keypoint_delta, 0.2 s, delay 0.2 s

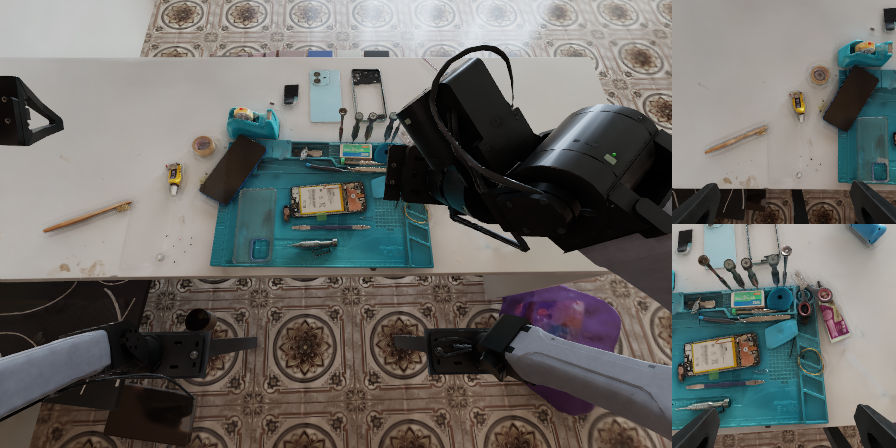R 135 376 217, 0 82 57, 100 3 -5, 92. L -387 303 239, -2 88 48, 100 1 2, 92. Camera 607, 1 94 34, 100 -1 0

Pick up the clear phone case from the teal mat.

R452520491506490514505491507
